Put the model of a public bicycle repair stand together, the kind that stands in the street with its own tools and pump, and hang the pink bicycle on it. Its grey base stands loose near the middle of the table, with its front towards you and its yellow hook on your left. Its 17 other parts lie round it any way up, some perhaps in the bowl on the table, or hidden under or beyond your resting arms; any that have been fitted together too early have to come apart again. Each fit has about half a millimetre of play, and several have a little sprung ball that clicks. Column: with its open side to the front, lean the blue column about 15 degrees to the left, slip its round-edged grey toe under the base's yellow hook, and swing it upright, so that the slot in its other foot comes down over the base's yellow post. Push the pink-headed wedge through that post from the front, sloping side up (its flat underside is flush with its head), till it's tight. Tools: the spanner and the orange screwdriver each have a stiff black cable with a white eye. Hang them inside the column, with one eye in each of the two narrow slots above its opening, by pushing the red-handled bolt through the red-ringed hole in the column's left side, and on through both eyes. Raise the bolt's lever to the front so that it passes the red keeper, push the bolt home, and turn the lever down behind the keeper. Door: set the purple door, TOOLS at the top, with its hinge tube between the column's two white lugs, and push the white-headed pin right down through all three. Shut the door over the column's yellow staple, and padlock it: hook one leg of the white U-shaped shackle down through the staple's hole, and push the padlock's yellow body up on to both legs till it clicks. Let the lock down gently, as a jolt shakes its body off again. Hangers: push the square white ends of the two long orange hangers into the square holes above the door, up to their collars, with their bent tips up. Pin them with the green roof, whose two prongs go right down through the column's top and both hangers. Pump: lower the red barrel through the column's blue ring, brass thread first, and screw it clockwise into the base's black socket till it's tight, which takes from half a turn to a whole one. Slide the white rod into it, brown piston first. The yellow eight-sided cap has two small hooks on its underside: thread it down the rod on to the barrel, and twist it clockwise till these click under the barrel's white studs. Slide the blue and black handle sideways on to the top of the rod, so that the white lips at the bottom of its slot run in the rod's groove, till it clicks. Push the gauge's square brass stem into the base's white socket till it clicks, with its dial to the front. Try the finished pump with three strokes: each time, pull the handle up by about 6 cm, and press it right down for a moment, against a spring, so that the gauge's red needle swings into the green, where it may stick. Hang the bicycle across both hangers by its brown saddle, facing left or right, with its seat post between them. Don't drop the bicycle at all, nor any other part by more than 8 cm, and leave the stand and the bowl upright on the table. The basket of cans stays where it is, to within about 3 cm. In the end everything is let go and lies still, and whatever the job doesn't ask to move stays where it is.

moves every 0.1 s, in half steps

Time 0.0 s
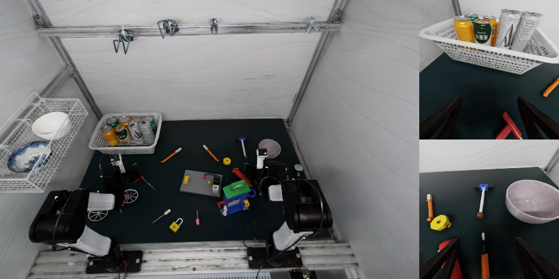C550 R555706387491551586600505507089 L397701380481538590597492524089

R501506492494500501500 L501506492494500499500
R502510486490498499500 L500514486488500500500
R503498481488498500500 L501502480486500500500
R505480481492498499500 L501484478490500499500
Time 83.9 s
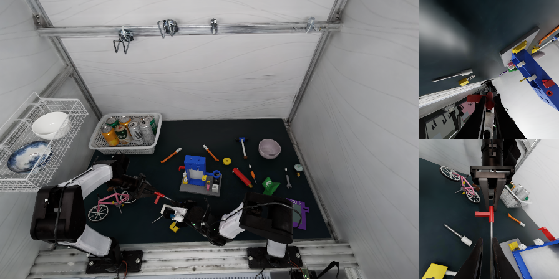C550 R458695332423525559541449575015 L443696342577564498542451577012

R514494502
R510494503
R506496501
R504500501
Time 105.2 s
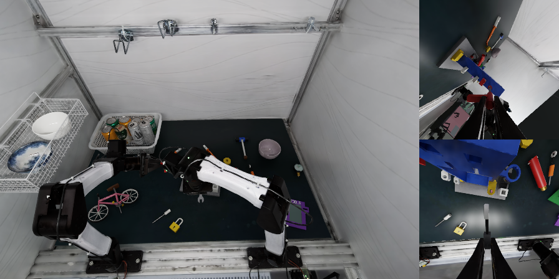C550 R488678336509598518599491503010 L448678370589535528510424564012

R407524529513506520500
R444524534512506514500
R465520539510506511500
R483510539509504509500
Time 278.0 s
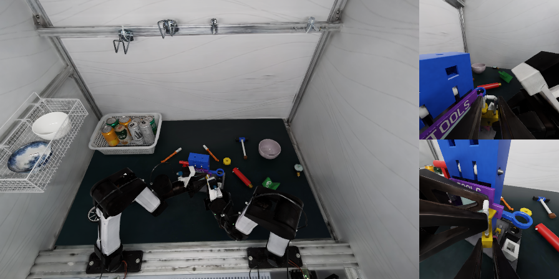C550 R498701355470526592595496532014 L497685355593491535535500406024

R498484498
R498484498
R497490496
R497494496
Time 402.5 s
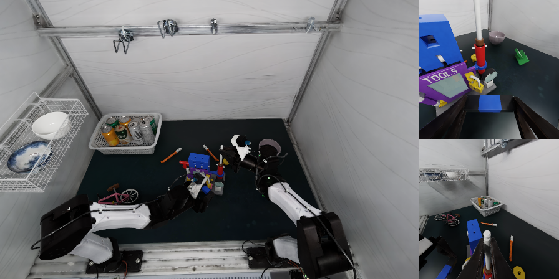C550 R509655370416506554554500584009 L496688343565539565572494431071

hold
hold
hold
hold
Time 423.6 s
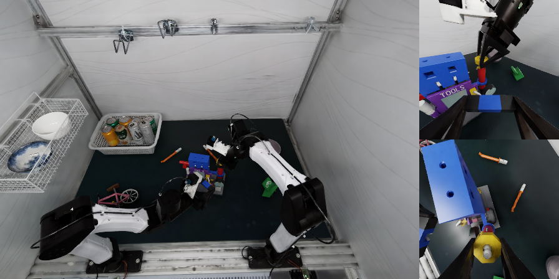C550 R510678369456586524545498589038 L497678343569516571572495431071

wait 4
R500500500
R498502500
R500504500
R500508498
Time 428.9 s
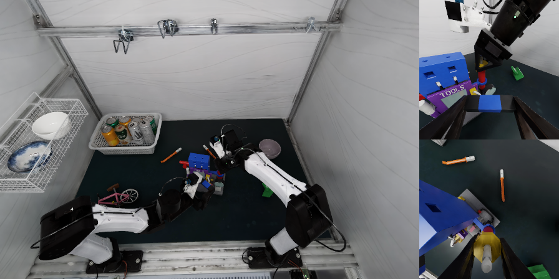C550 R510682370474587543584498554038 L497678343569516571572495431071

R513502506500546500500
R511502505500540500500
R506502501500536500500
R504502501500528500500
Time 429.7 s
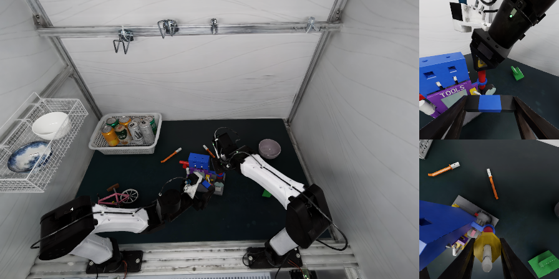C550 R511682370484586549594497535038 L497678343569516571572495431071

R500502502496508501500
R500502502496506501500
R503502504496508501514
R505502503498508500514
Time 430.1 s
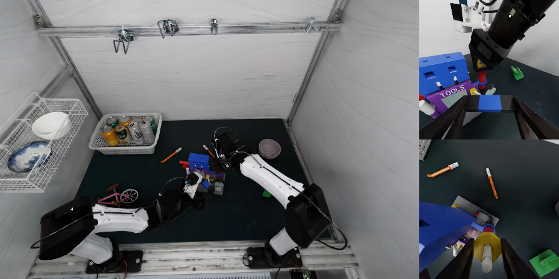C550 R511683369485587548595498533046 L497678343569516571572495431071

R508498497498502498509
R509490491499498496500
R507472491505492495500
R503454494512486496500
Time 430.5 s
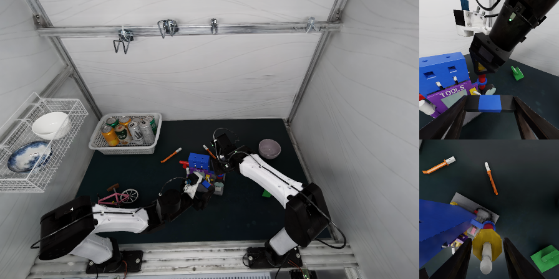C550 R511684368487588545595498531051 L497678343569516571572495431071

R500430500528474496500
R499410504542464498500
R504410501556450494500
R510426499565440489500
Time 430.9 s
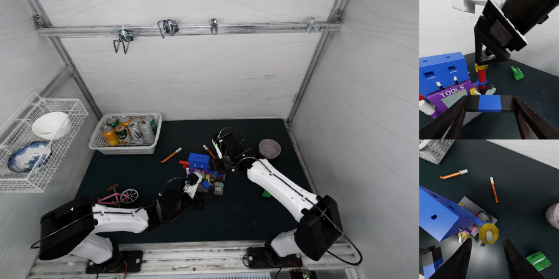C550 R512674366479580556589492545051 L497678343569516571572495431071

R513448492571430484500
R507454493576424483500
R506458497585420484500
R502458498591418484500
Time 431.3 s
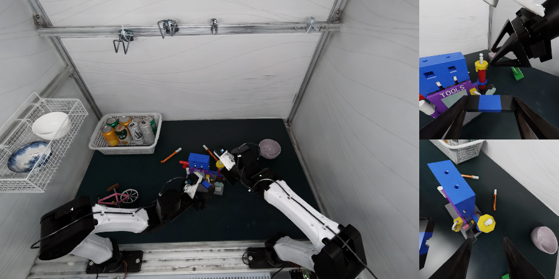C550 R516673362464564568570470565051 L497678343569516571572495431071

R499464496597416483500 L493506505496494503490
R497466494601414482500 L487514510495490505490
R501476492604414480500 L484524518489476510490
R500482488608414477500 L485526524486466512490
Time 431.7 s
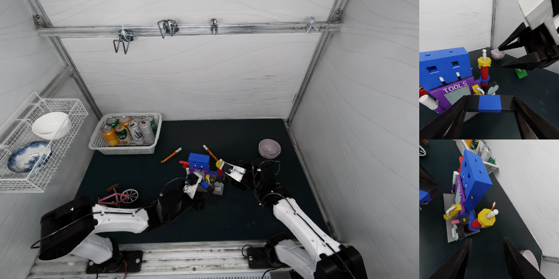C550 R520677362444543570542442570051 L495681344565521573576495435071

R504500483606416475500 L500516526484452514490
R505512479603418472500 L512502529486442516490
R511536478589424474500 L524484527490436514490
R515550476578428477500 L522476525492432513490
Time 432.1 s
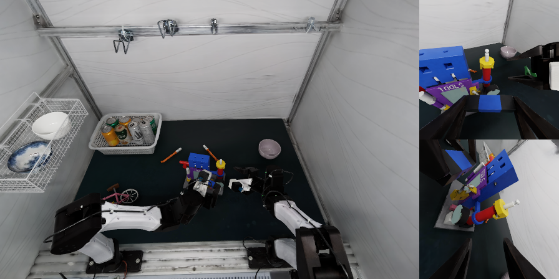C550 R524688361426530560515419557051 L502679346546529584588496453071

R515546478566438483500 L512476527496430515490
R513538478557448488500 L502476528498432514490
R508516483549460491500 L490484532500436516490
R506506487540470495500 L484488532502440518490
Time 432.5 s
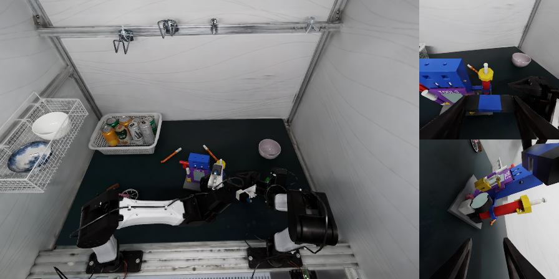C550 R527698359416525548500411546051 L510674351520531593598497480071

R503490494534480497500 L485488538504446516490
R504484497526486498500 L492486542508452513490
R502482498522490499500 L494486543507462509490
R504484497516492500500 L494486545509468507490
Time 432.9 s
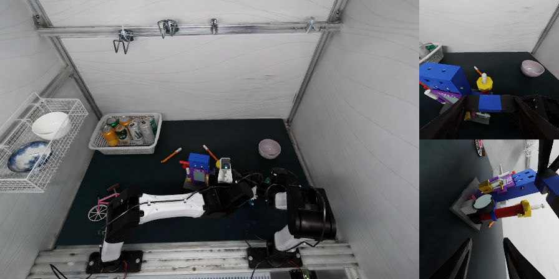C550 R527698359414523546497408540051 L514671356502529596600498499071

R504488497514494500500 L486490542507476507490
R504488497512494500500 L480490543505480507490
R502490498510496499500 L474494534503486508490
R502494500508496499500 L475494526503488508490
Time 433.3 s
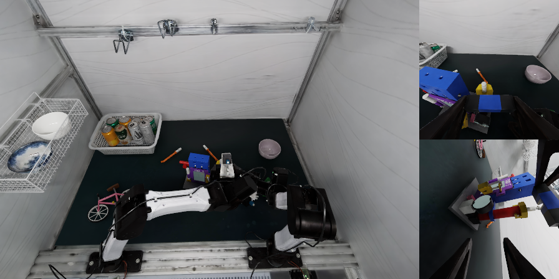C550 R527696359413521545496407536051 L514670361496528596600498505071

R500496500 L480496517503490508490
L484496512503492508490
L484496512505492505490
L486496512505492505490
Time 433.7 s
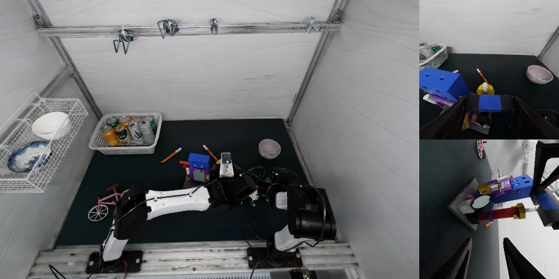C550 R527696359413520544495406533051 L514670361495528596600499505071

L486496512505492505490
L487498510503494506490
L491498507503496504490
L494498503
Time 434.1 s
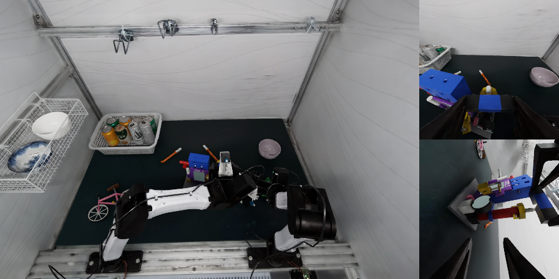C550 R527696359413520544495406533051 L512670363492527596600500508071

hold
hold
hold
hold
L502498502
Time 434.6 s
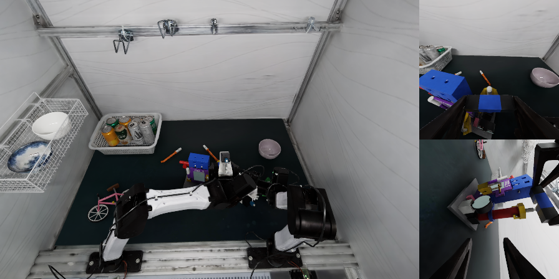C550 R527696359413520544495406534051 L512670363491526596600501509071

L503496506
L501496510
L500494512502500498490
L500496512
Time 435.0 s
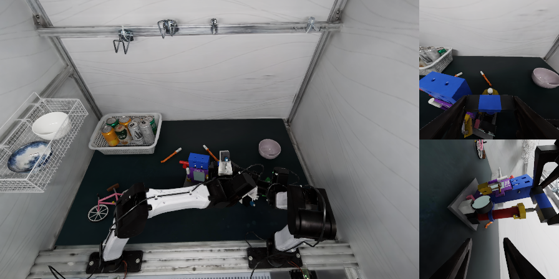C550 R527696359413520544495406534051 L511670364491526596600502509071

L499496510
L501498506
hold
hold
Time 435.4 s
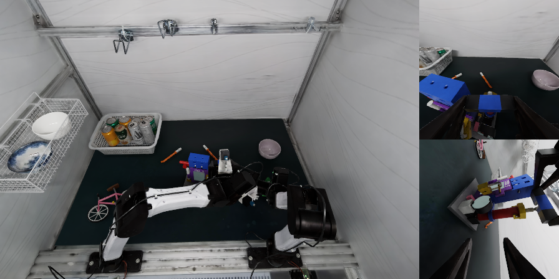C550 R527696359413520544496406534051 L511669365491525596600501509071

hold
hold
hold
L498504500
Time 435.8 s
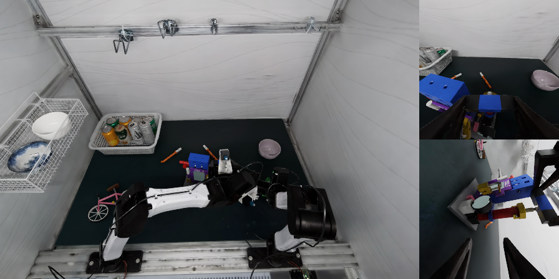C550 R527696359413520544496406534051 L511669365491525596600501509071

hold
hold
L502496498
L502496498
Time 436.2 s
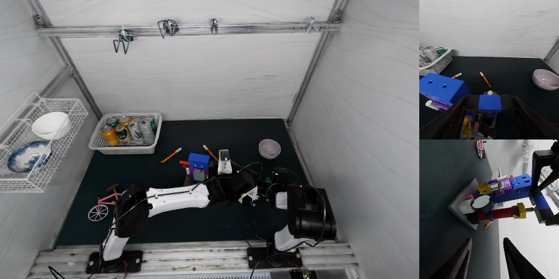C550 R527696359413520545496406534051 L511670365491525596600501509071

L502496498
L500496498
L500494498
L500494498
L500494498
L500494498
L500494498
L500494500
L500494500
L500494500
L500494500
L500496500
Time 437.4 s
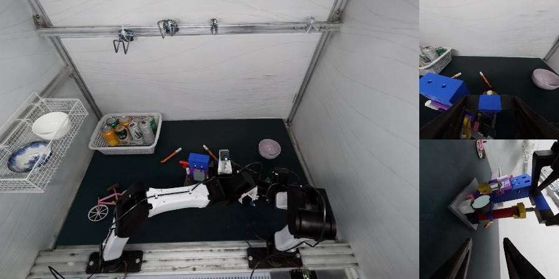C550 R527696359413520545496406534051 L511670365491526596600501509071

L500496500
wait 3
L502498498
L505498493
L505498495
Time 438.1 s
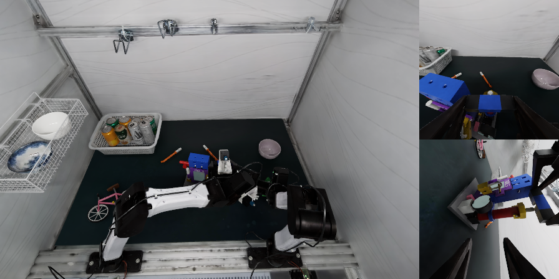C550 R527696359413520545496406534051 L511670365491526596600501509071

L504496497
L504496497
L504496497
L504496497
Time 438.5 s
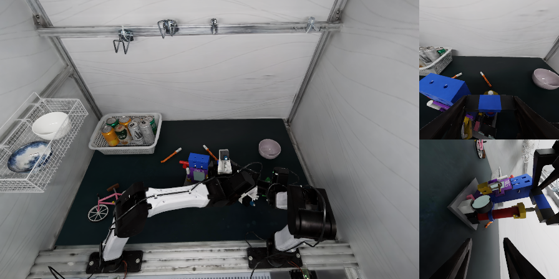C550 R527696359413520545496406534051 L511670365491526596600501509071

L504496499
L504498499
hold
L502504498
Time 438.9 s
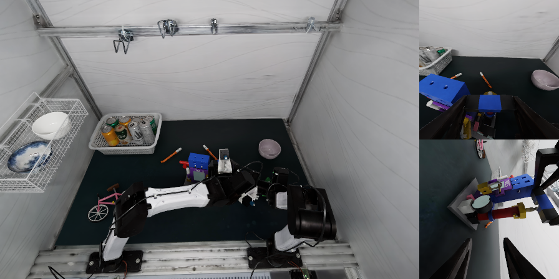C550 R527696359413520545496406534051 L511669365491526596600500509071

L502504498
L502504498
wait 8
L500504502
L500504502
L500504502
hold
L500504502
hold
hold
hold
L498504502
L497504506
L497506506
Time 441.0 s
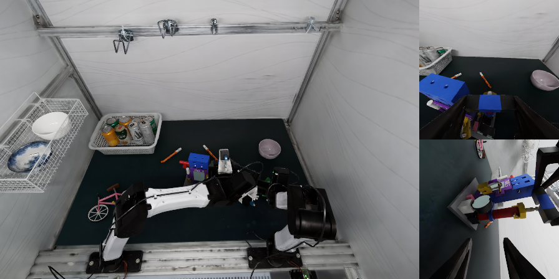C550 R527696359413520545496406534051 L511669365491525596600500509071

L499506504
L498508500
L498508500
L498508500
L498508500
L498508500
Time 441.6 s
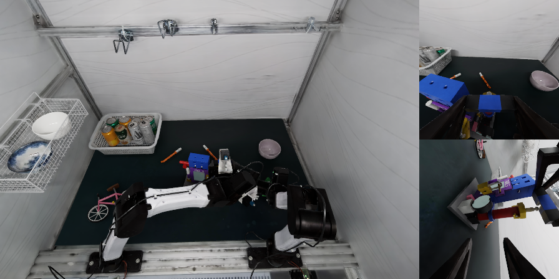C550 R527696359413520545496406534051 L512668365491525596600499509071

L498508500
L498508500
L498506500
hold
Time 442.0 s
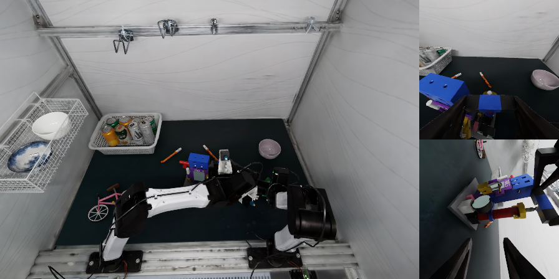C550 R527696359413520545496406534051 L511669365491525596600500509071

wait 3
L503500504
L503500504
L503498510
L502498514
L502498518
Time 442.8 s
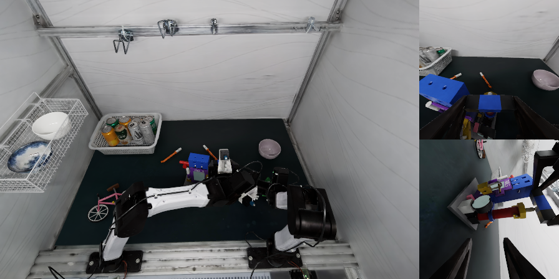C550 R527696359413520545496406534051 L511669365491525596600501509071

L503498520
L503498520
L503498520
L502500518
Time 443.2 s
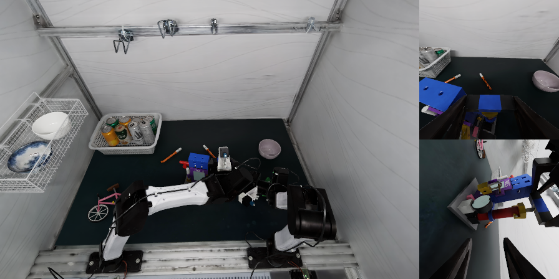C550 R527696359413520545496406534051 L511669368492526596600501508071

L500500516
L500500514
L499500510
L501500506
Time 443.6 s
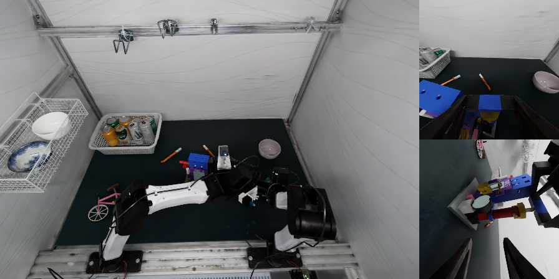C550 R527696359413520545496406534051 L511669369492526596600501508071

L501502506
L501500504
hold
hold
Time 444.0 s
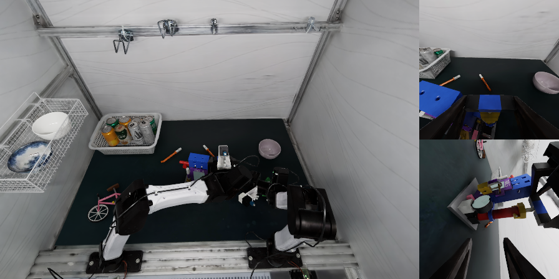C550 R527696359413520545496406534051 L511669370492525596600500509071

hold
L496496501499500504490
L492492497497500510490
L493470495497500510490
L497446492497500508490
L499424492500500502490
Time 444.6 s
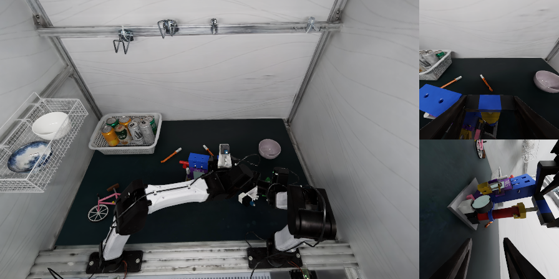C550 R527696359413520545496406534051 L511666370491527596600504508071

L501412492504500497490
L499424492503498495490
L501428492505498493490
L499444492505498493490
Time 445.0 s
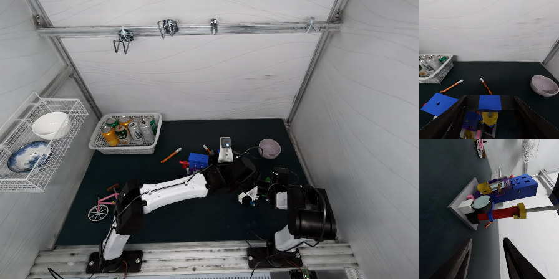C550 R527696359413520545496406534051 L511658370492527596600503508071

L499464492505498495490
L497472492505498495490
L497474492505498495490
L497474492505498495490
L499474492505498495490
L497474494505498495490
L495474497503498495490
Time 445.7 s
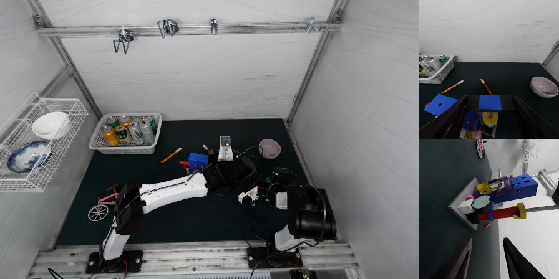C550 R527696359413520545496406534051 L511657370491526596600503509071

L497476496503500495490
L499480496
L497486494
L499486496
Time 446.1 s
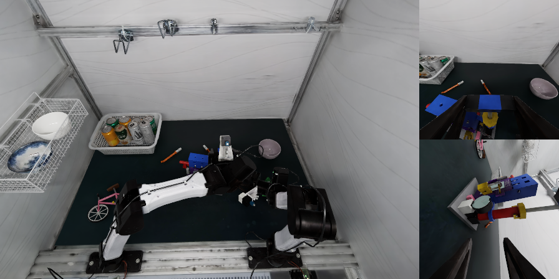C550 R527696359413520545496406534051 L511656370491525596600502509071

L497488496
L498490498
L498494498
hold
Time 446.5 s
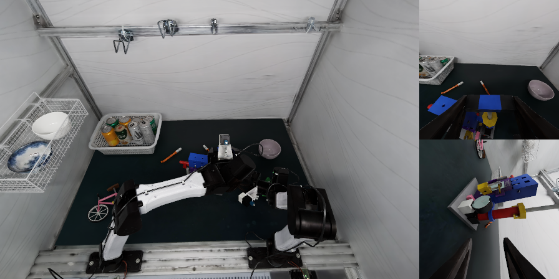C550 R527696359413520545496406534051 L511653370491524597600500509071

L502508500
L502510500
L502510500
L502510500
L502510500
L502510500
L502510500
L502508500
L502508500
L506512501501500496490
L511518505503500490490
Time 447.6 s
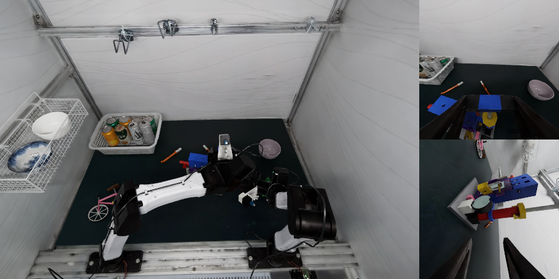C550 R527696359413520545496406534051 L511654370491524597600500509071

L509540505503498492490
L508554503503498492490
L504572501499498496490
L502580502498498500490
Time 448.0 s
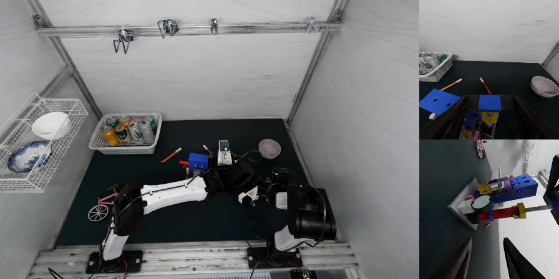C550 R527696359413520545496406534051 L511663369491524597600501509071

L504570501496500501490
L506566501494502503490
L506578499489504510490
L506592497484506516490
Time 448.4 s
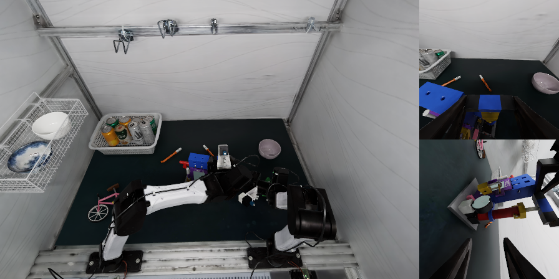C550 R527696359413520545496406534051 L511668369492525596600501508071

L504596497483506521490
L501598496483506521490
L501584496484504518490
L501582496484504518490
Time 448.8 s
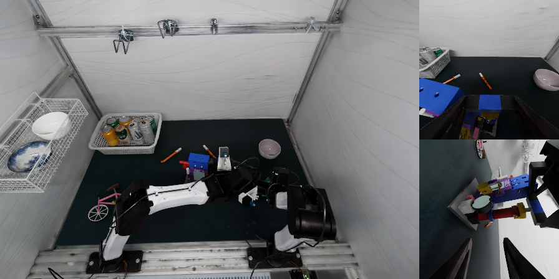C550 R527696359413520545496406534051 L511671369492526596600502508071

L502580498484504518490
L501578496484504518490
L499578496484504518490
L499574496484506518490
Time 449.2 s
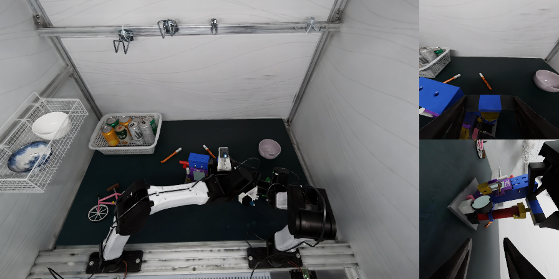C550 R527696359413520545496406534051 L511671369491526596600501509071

L501574496485506520490
L501574496485506520490
L501574496484506518490
L501574496485506520490
L498558500488504516490
L495544507494500513490
L491524507496500513490
L489508506498498512490
L488480504498498512490
L488454504498498512490
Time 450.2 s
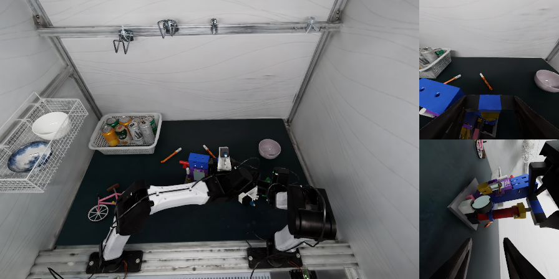C550 R527696359413520545496406534051 L511670369491525596600503509071

L491426505499498506490
L493410505502498502490
L495408507505498495490
L497414508507498491490
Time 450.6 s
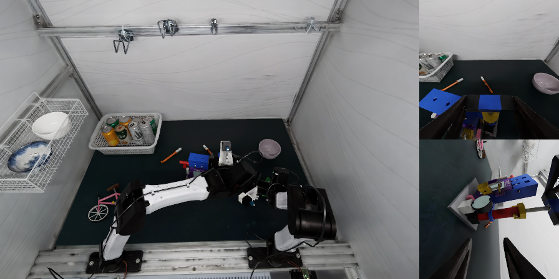C550 R527696359413520545496406534051 L511662369491526596600505508071

L493436507505496493490
L493448507505496493490
L493456507507496491490
L495460507507496489490
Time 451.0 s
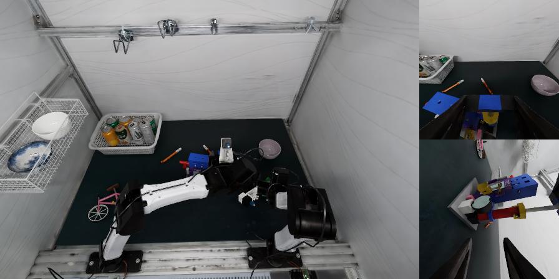C550 R527696359413520545496406534051 L512659369491526596600505508071

L499468508508496485490
L501474510510496483490
L501498510510496483490
L499526510508496485490
L499548506505500489490
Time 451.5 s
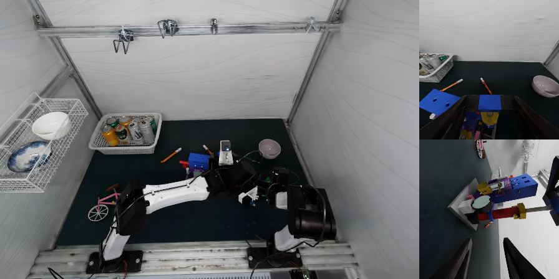C550 R527696359413520545496406534051 L511664369490524596600504509071

L497556506501500494490
L499542506501500494490
L501530506499500496490
L499544504493502505490
